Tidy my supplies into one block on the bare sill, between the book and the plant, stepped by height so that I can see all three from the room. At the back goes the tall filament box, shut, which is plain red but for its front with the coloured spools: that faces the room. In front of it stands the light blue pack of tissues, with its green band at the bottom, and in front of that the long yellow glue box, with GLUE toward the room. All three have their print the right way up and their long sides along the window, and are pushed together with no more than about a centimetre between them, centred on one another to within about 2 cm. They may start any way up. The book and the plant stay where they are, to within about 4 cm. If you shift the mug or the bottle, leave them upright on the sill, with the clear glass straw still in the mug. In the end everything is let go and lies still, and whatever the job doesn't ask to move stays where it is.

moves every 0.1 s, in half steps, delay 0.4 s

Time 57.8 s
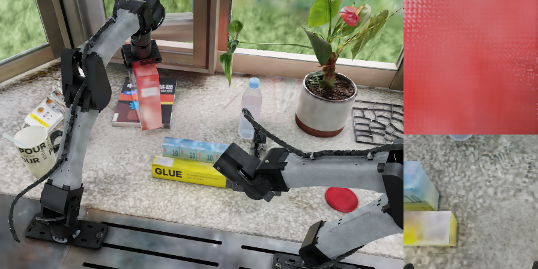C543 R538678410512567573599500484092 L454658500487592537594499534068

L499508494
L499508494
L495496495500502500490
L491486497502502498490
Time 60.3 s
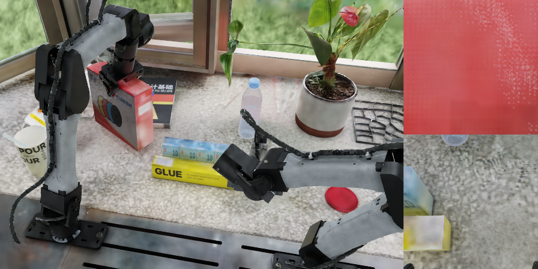C543 R539678411515566574598497483092 L441658471471594517560504580067

L481458495550454496490
L485456510546466497490
L491452522544474497490
L497448529542480497490
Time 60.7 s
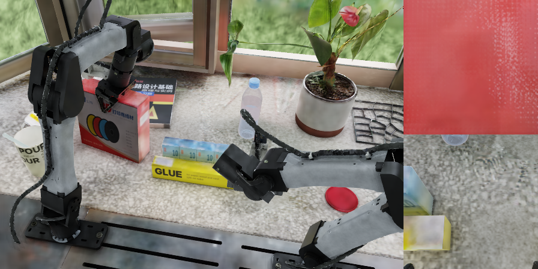C543 R539678411515566574598497483092 L437662458463593505534508594067

L497448529542480497490
L497448529542480497490
L497448529542480497490
L497448529540482498490
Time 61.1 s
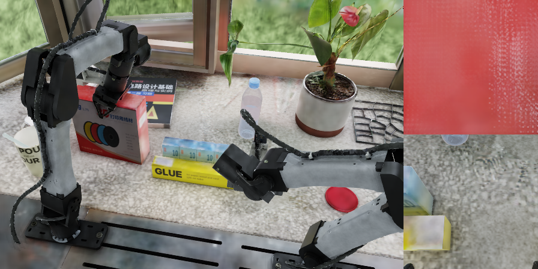C543 R539678411515566574598497483092 L435663455462593505525506597067

L496448527538484498490
L491450518530488499490
L487456504518492501490
L488468498509496503490
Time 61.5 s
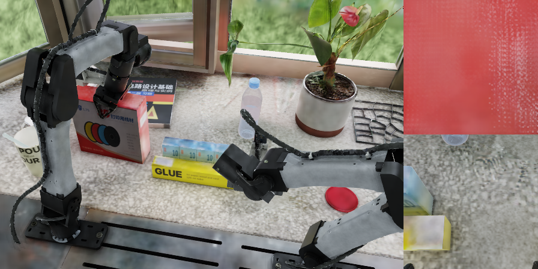C543 R539678411515566574598497483092 L436663456463593507523502597067

L492482499
L498492502
L503498506
L505500507
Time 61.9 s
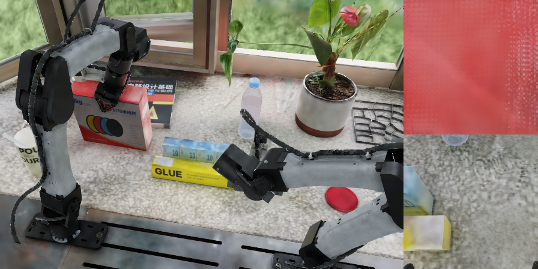C543 R539678411515566574598497483092 L435658459463591517517489598067

L503502508
L503504506
L503506504
L505506503
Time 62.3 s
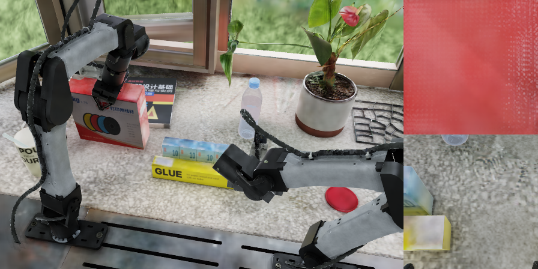C543 R539678411515566574598497483092 L435656458462591517517489598067

L505508507494502499490
L508508509488500500490
L508516515484500501490
L509528517480500501490
L506538513478500502490
L502542510478500500490
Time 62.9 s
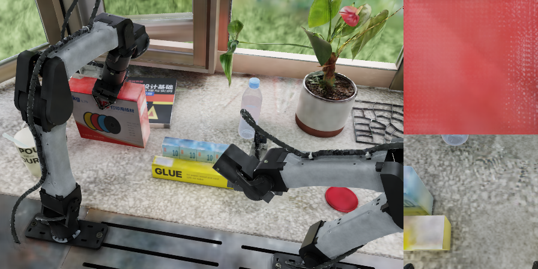C543 R539678411515566574598497483092 L435655459462591518517488598067

L501540506478500500490
L503538504479500497490
L504538497483500497490
L504540489483500497490
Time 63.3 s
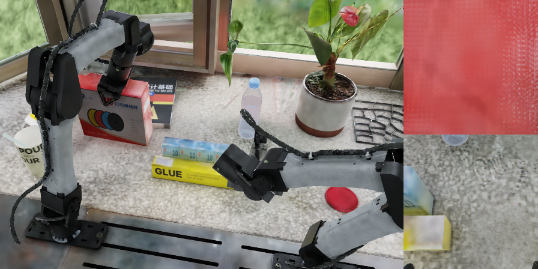C543 R539678411515566574598497483092 L437657463461591515518492598067

L505542483483500495490
L507548479479500493490
L504546475477500496490
L504542473477498496490
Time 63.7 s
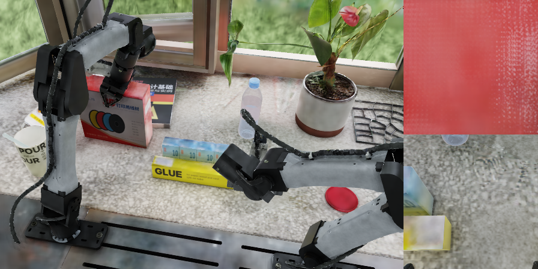C543 R539678411515566574598498483092 L437661467460591512518495598067

L502540473479498495490
L502542473479498495490
L502540473479498497490
L504540473479500497490
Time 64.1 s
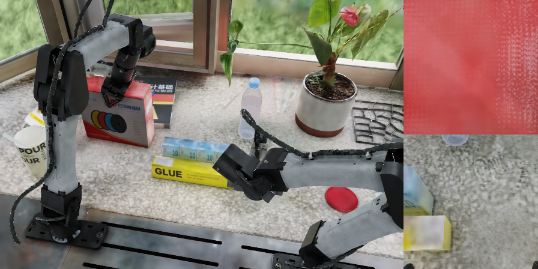C543 R539678411515566574598498483092 L437662467461591513518494598067

L504540475479500497490
L504538475479500497490
L504536477482502499490
L506534477482502501490
L509532478482504503490
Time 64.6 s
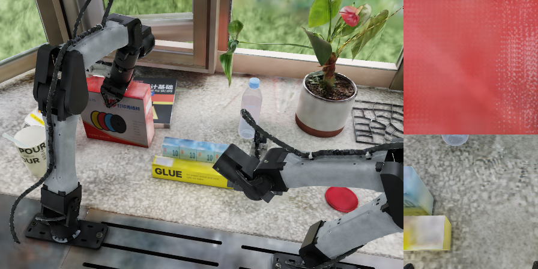C543 R539678411515566574598498483092 L437662467462592511517495598067

L509532478482504503490
L509532478482504503490
L506516501484502503523
L504500524486500502523
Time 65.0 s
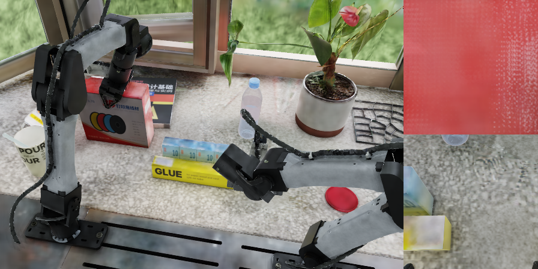C543 R539678411515566574598498483092 L436663467463592511516495599067

L504498524486500502518
L504500513490500500500
L511476492495500483500
L525446490500500465500
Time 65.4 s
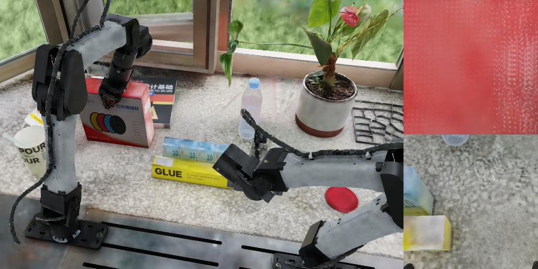C543 R539678411515566574598498483092 L436663468463592510516496599079

L539420488522500446505
L545402478540502433505
L539406467536532446500
L537416480528562463500
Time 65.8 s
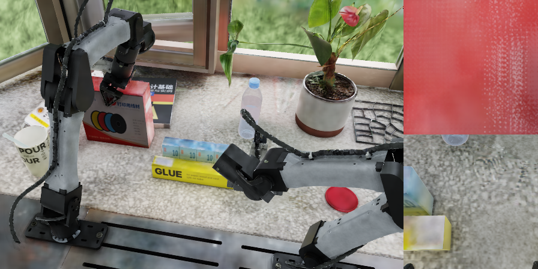C543 R539678411515566574598498483092 L437660470463593508517498599088

L533452505518592485500
L525486518509610503500
L518502521506622511500
L514496524510628513500
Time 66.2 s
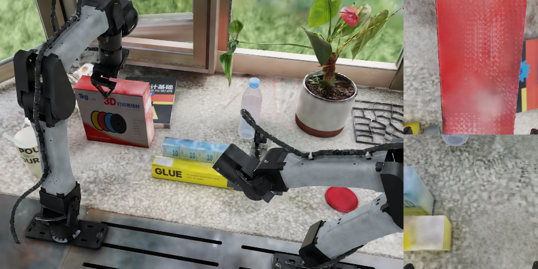C543 R539678411515566574598498483092 L439645465485596525519478596092

L512488522514632512500
L512484522518634511500
L514486522520636511500
L514490524522636511500
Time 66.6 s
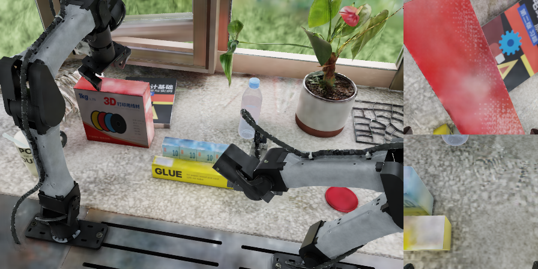C543 R539678411515566574598498483092 L438642465496595531562478575092

L514492524524636510500
L514492524526636510500
L516492524528636510500
L516496526530634507500
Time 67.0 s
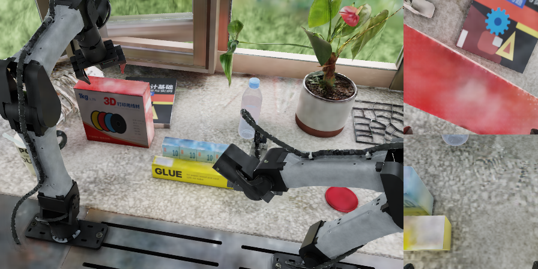C543 R539678411515566574598498483092 L435642466506595532595485527092

L516500526530634507500
L515502528529634505500
L515500528531634505500
L514498526533634505500
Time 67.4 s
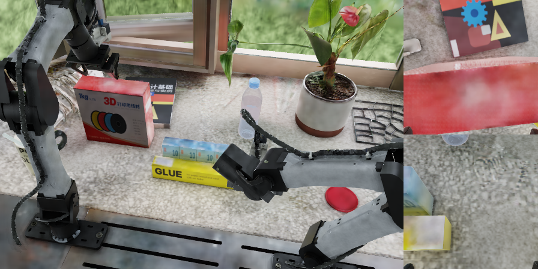C543 R539678411515566574598498483092 L432642467516594531594495466092

L516498522535630502500
L515500520535628500500
L515500518530612497500
L517500517528598496500
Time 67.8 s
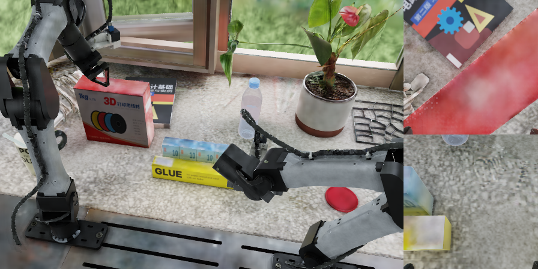C543 R539678411515566574598498483092 L429644470525593525558506419092

L523498515521568491500
L524494512514542486500
L524490512510524484500
L525490516507512483500
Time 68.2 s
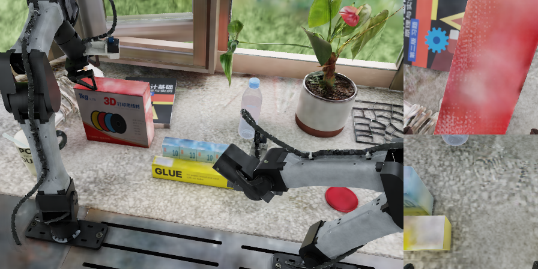C543 R539678411515566574598498483092 L427645471531593519505519402092

L523492517505508481500
L523494517503504481500
L521494515503504483500
L518494511502502486500
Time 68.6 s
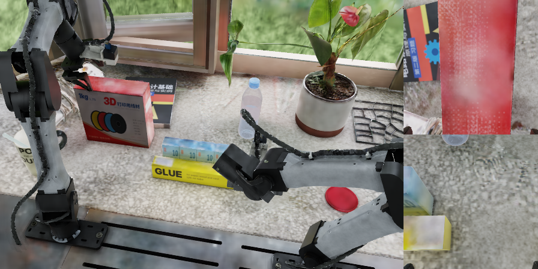C543 R539678411515566574598498483092 L427645471532593517483523404092

L515492508502500489500
L509494505503500493500
L504498501
hold
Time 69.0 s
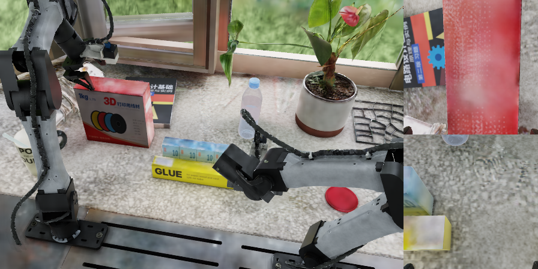C543 R539678411515566574598498483092 L429645473537591517482525405092

hold
hold
hold
hold
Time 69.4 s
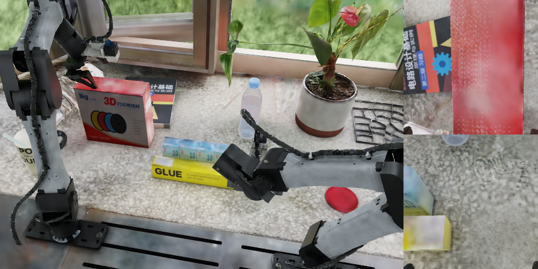C543 R539678411515566574598498483092 L431644473541590517482526405092

L499502496
hold
hold
hold
hold
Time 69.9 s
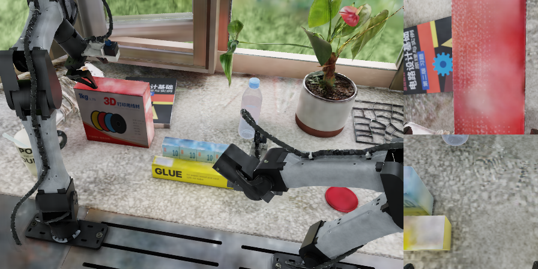C543 R539678411515566574598498483092 L431645473541590517482526405092

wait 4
L502504498494500501500
L505512495488500502500
L513530494482500503500
L519548495478500504500
L524564496474502502500
L526576496470500503500
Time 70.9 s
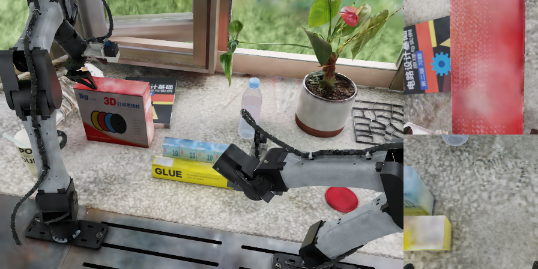C543 R539678411515566574598498483092 L430645473541590516482525405092

L520574501472500503500
L518568501474500504500
L516560501478500504500
L516558499480500503500
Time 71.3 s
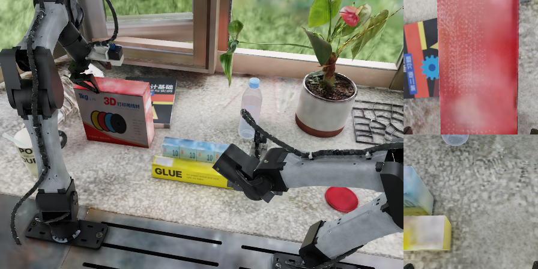C543 R539678411515566574598498483092 L433649471539591510482518403092

L516554499480500501500
L516552499482500501500
L511540502486500502500
L508532501488500502500
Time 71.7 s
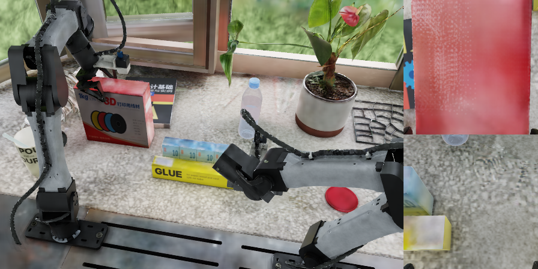C543 R539678411515566574598498483092 L436657471538592501482508402092

L504522501492500501500
L504522501492502501500
L504522501492502501460
L504522499492502501460
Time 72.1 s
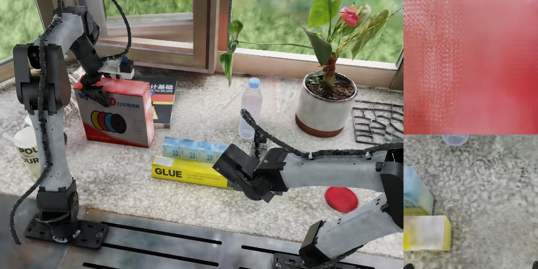C543 R539678411515566574598498483092 L437661471538593496483503402092

L504518499492502499474
L503518504494502499481
L505518503494502499482
L505516503494502499482
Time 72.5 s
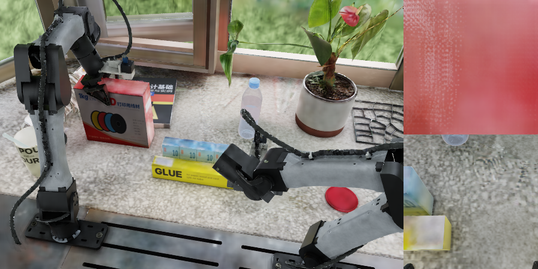C543 R539678411515566574598498483092 L437662471537593495483502401071

L504516501
L504518501
L504518501
L502518502
